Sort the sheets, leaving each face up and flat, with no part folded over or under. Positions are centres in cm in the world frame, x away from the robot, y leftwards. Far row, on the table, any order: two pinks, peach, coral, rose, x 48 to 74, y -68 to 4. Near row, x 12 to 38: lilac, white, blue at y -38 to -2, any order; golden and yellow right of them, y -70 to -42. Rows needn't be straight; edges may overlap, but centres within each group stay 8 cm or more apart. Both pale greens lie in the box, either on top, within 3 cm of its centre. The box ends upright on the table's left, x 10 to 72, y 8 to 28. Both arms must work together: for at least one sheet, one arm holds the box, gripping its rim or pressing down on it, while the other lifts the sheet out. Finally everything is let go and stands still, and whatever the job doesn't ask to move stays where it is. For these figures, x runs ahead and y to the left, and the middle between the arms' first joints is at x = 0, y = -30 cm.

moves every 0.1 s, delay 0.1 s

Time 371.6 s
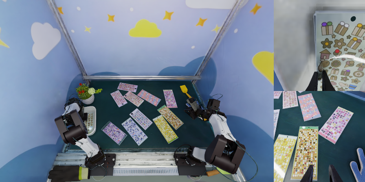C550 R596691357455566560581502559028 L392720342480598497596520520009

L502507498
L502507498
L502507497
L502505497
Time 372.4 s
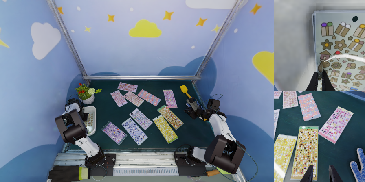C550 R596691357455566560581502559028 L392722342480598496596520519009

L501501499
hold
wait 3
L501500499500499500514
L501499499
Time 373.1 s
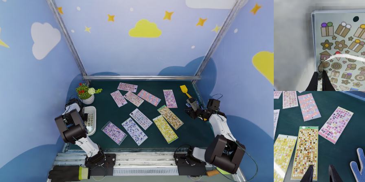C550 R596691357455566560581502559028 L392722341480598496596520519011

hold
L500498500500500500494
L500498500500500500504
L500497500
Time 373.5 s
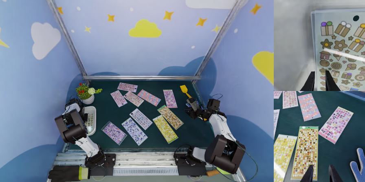C550 R596691357455566560581502559028 L392722341481598495596520519020

L502486500
L504475501
L507459502501499499500
L509445505503499498500
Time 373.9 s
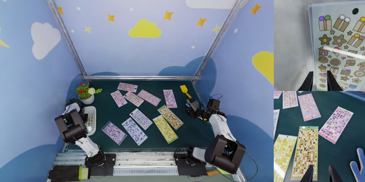C550 R596691357455566560581502559028 L393721340482598493597519518025

L512435504505499497500
L517433500504499494500
L521434496503499492500
L524435494502499490500
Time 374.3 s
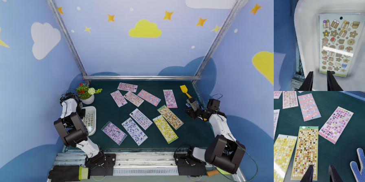C550 R596691357455566560581502559028 L394701342483599496597517519025

L521454493501499492500
L518472493500500494500
L515488493500500495500
L510491497501500497500
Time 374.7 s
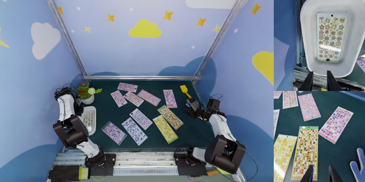C550 R596691357455566560581502559028 L397692341488599495597512519025

L507491501503499498500
L506491502503499499500
L504491503504499500500
L502491503504500500500
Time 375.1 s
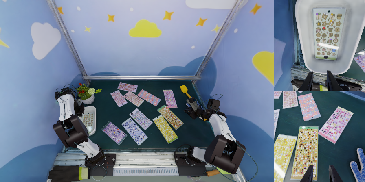C550 R596691357455566560581502559028 L399692340491599494598510519025

L500493502
L500497502
hold
hold
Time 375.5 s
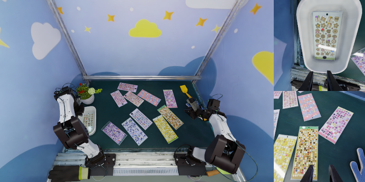C550 R596691357455566560581502559028 L400689341491600498598510520025

L499502500
L499502500
hold
hold
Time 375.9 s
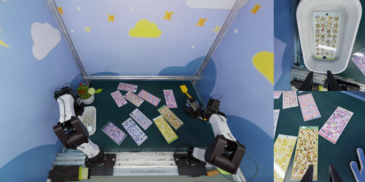C550 R596691357455566560581502559028 L400689341491600498598510520025

hold
hold
hold
hold
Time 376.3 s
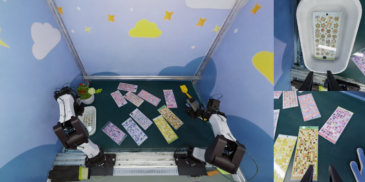C550 R596691357455566560581502559028 L400689341491600498598510520025

hold
hold
hold
hold
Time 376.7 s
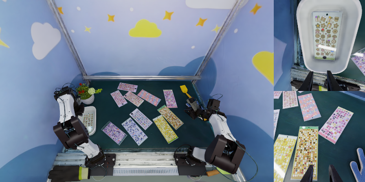C550 R596691357455566560581502559028 L400689341491600498598510520025

done
